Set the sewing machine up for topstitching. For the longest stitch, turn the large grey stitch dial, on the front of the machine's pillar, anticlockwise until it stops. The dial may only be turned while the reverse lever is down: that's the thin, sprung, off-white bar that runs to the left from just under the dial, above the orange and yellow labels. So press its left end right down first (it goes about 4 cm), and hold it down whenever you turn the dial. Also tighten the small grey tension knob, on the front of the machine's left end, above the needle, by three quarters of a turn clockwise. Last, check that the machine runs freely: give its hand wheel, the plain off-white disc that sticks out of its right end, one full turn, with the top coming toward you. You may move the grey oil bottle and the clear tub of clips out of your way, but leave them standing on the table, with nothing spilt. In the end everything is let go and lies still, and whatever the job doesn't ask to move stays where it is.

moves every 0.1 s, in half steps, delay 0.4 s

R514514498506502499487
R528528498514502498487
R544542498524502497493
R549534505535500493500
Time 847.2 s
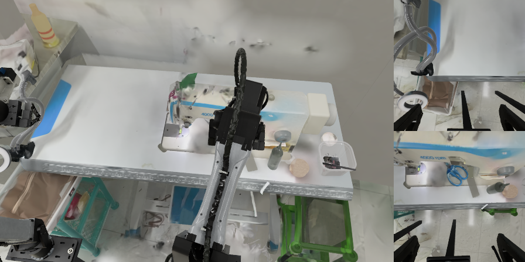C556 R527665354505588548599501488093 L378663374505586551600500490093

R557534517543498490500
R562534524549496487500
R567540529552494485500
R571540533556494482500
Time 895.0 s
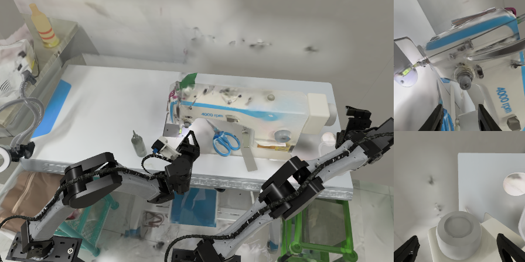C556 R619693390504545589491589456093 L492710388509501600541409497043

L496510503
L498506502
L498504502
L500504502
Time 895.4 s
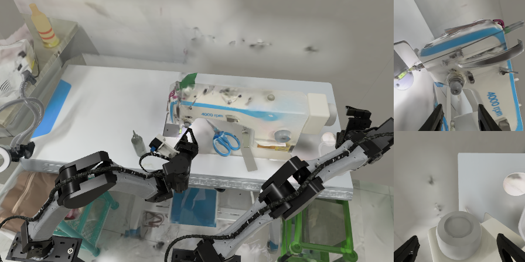C556 R619693390504545589491589456093 L491707388509501600539408497043

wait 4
L501502508
L500502514
L501502524
L504502530
L511502533
L514504532
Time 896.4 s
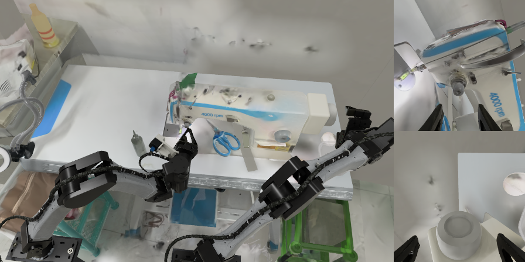C556 R619693390504545589491589456093 L490708389508501600540408498043

L520510528500506502500
L519518524499508504500
L520522513499508504500
L519520506499508504500
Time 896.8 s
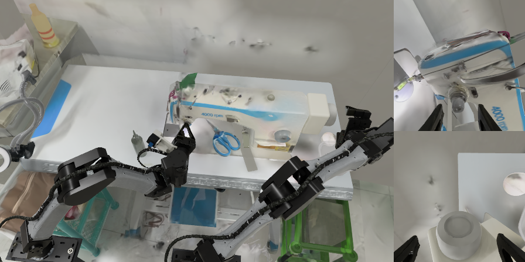C556 R619693390504545589491589456093 L488705394505500600538408498043

L518518502499506504500
L518516502498506502500
L518516502500506502500
L518514502500506502500
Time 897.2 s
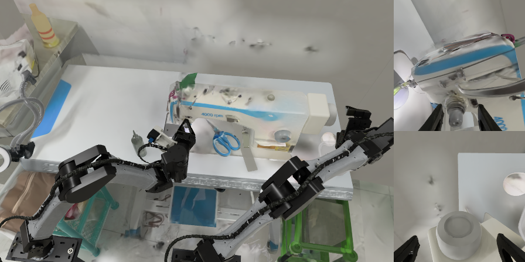C556 R619693390504545589491589456093 L488706397506500600539408498043

L514514500
L508506499
L506498499
L504494499
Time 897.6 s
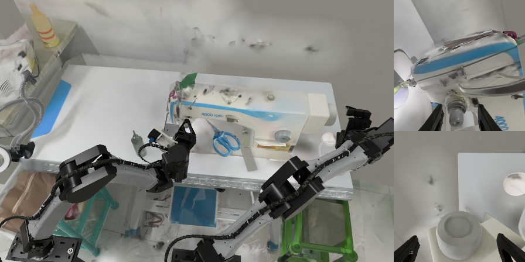C556 R619693390504545589491589456093 L489707397507501600539408498043

L502494500
hold
hold
hold
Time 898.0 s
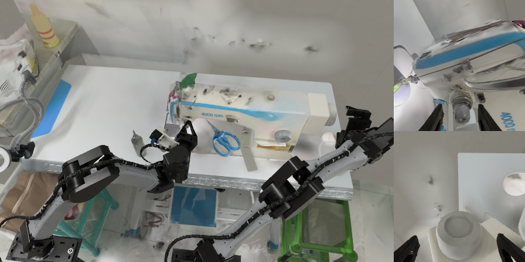C556 R619693390504545589491589456093 L490708397508501600540408497043

hold
hold
L500502498500500500466
L502502498498500500466
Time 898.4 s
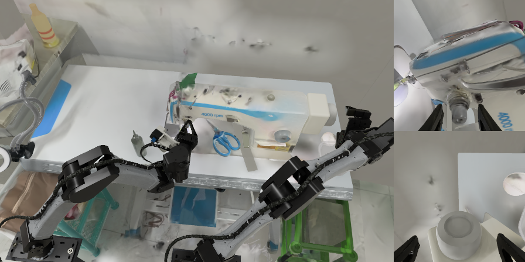C556 R619693391504545589491589456093 L490708397508500600539408497043

L502502498498500500482
L502500498500500500488
L500502500500500500488
L500500500500498500488
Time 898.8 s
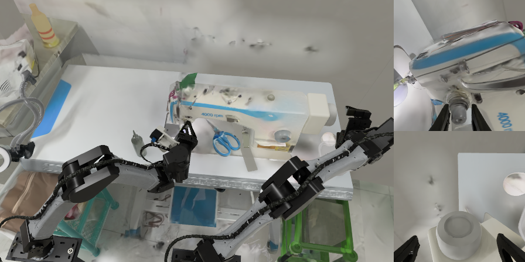C556 R619693391504545589491589456093 L490708397508500600540408497023

L500500500504498544490
L500500500508500590490
L500500500513500627490
L500500500516500647490
L500500500517500657490
L500502500516500661490
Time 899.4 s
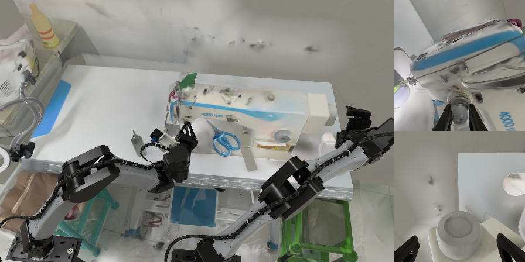C556 R619693390504545589491589456093 L490707397508500600552415496023

L500502500516500663490
L500502500516500665490
L498502500517500667490
L498502500517500667490
